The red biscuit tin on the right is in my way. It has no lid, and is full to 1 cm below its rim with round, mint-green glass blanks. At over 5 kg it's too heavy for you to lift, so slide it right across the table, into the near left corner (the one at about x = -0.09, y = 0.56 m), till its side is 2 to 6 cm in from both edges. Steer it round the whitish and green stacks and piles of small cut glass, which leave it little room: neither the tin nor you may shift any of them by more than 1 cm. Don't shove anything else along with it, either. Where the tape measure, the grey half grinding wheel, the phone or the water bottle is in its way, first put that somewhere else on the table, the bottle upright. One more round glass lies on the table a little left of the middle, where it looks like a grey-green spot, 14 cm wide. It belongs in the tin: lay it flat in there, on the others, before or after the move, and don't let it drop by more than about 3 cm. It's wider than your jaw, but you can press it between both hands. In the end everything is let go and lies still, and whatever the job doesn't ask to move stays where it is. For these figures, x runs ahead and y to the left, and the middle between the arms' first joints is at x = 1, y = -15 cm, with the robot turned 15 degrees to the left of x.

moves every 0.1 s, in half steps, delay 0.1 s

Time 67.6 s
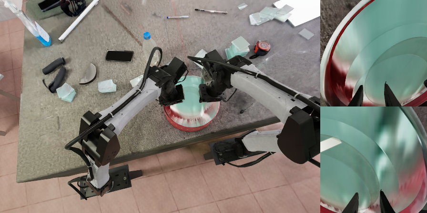C570 R538675316479598496597522511029 L508677315526597504596474512029

R499436516499496508500 L492446497
R509416528506484511500 L476418500504504501500
R519414540516472513500 L459404501510510500500
R520438536518462513500 L436426493512520502500
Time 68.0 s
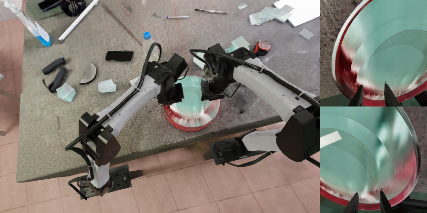C570 R541666317478597491596523515029 L504671312521598498597480512029

R515460531518458511500 L421434499518524501500
R510474524516458511500 L412450493518526503500
R510480522516458511500 L405472486515528509500
R512484522516458511500 L401482483514530511500
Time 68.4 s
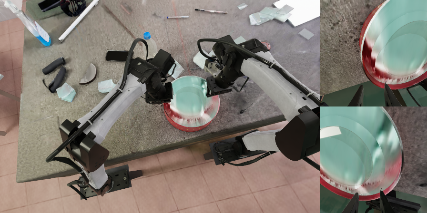C570 R544663319477597492591525534029 L493664310521598500598479501029

R512484522514460511500 L403484485514532511500
R511486520514460511500 L403480487516532511500
R510488522514460511500 L403480487518532511500
R510490522515460509500 L403482485516532511500
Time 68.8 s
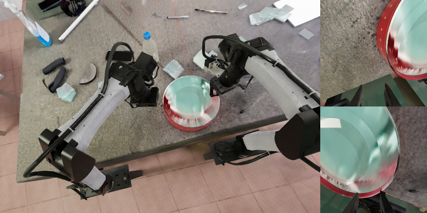C570 R547663320475597492582525551029 L478663307518598500598482487029

R511490520515460509500 L403484485516532513500
R513490520514460511500 L401486485516534513500
R513492520512462510500 L401488483514534513500
R513492520512462510500 L401486483512534512500
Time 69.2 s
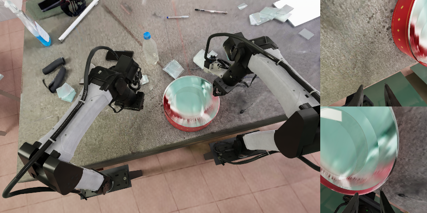C570 R550664321475596492571524566029 L464662305516599503595486473029

R513492520514460511500 L400486479512534514500
R513492520514462511500 L404488477510534514500
R513492520514460511500 L403490475510534514500
R515494519514460511500 L402490477508534514500
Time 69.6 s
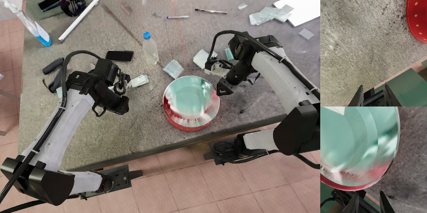C570 R553664322474596491558523578029 L450660303513599505591490461029

R515494519514462511500 L405492475506534513500
R515492519514462511500 L405492473506534511500
R515494519514460511500 L405492471506536511500
R515494519514462511500 L409490472504536511500
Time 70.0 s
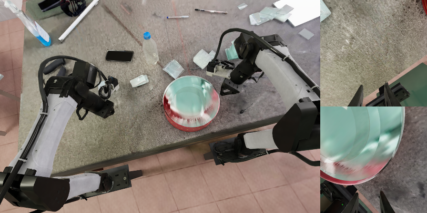C570 R557665323473596491543521588029 L435659301510599506586494450029

R515494521514462511500 L409492472504536513500
R515494521514462511500 L409494472502536513500
R515494521514462511500 L410492470502536513500
R515492521516462511500 L410492468500536510500
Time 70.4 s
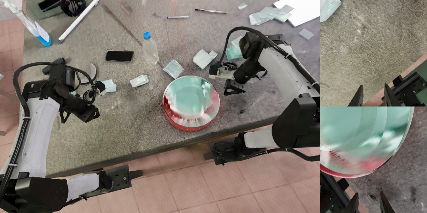C570 R560666324472595489526518595029 L420659298508600505579497439029

R516492523518460511500 L410490470500538510500
R514492523516462511500 L413488473502536511500
R514496523516462511500 L412486479502538511500
R512498522516462511500 L410484480502538513500
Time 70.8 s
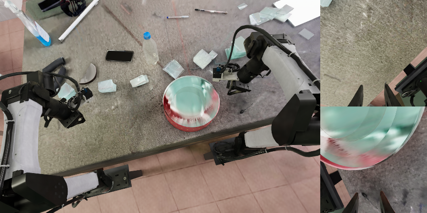C570 R563667324471595489508514599029 L406658294507600504571498429029

R512500522516462511500 L410488482500536512500
R501518520516464511500 L410490478498536512500
R489534518516468511500 L410488478496536510500
R483544507512472510500 L414488479496536510500
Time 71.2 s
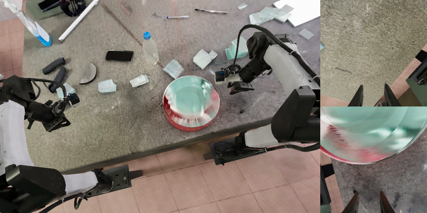C570 R564670327470595491491506599029 L392657291504600503561500421029

R484534497505480509500 L440490486499528508500
R478532498503484509500 L456492486499526508500
R473534501503488507500 L466490488497524508500
R472536497501490506500 L466490488497522508500
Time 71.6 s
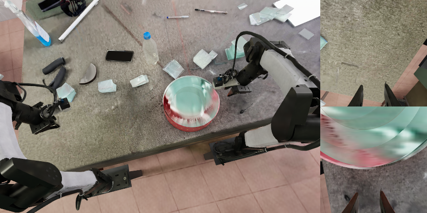C570 R563676326469595492483503598029 L384657290503600502551501414029

R474532496499494506500 L469492489497518506500
R478526498499496506500 L473492489497514506500
R480522499499498506500 L477492490497512506500
R482520499499498506500 L479492490497510506500
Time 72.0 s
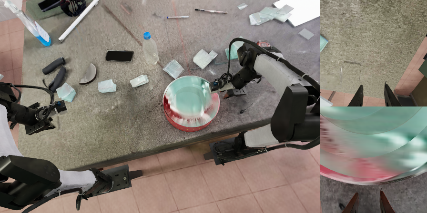C570 R560680325470595491479502598029 L381657289502600502544500410029

R484518499499500506500 L479492490497510506500
R484518501499500506500 L479492490497508506500
R482518501497500508500 L479494490497508506500
R484512499497500506500 L484494489497506504500
